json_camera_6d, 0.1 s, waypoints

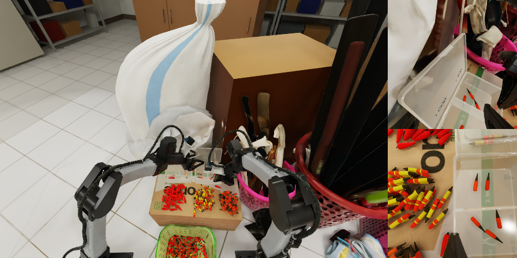R 104 244 817, -54 58 61, 4 -70 71, 1. L 23 145 848, 88 7 47, 40 43 -81, 73. Camera 800, -2 -70 -71
{"right": {"position": [0.104, 0.244, 0.817], "rotation": [-0.842, -0.410, -0.350, 0.045, -0.701, 0.712], "gripper": 0.001}, "left": {"position": [0.023, 0.145, 0.848], "rotation": [0.264, -0.898, -0.352, 0.398, 0.434, -0.808], "gripper": 0.073}}

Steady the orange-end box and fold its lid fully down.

{"right": {"position": [0.104, 0.244, 0.817], "rotation": [-0.843, -0.406, -0.353, 0.037, -0.699, 0.714], "gripper": 0.000}, "left": {"position": [0.025, 0.144, 0.812], "rotation": [0.323, -0.881, -0.346, 0.413, 0.461, -0.786], "gripper": 0.064}}
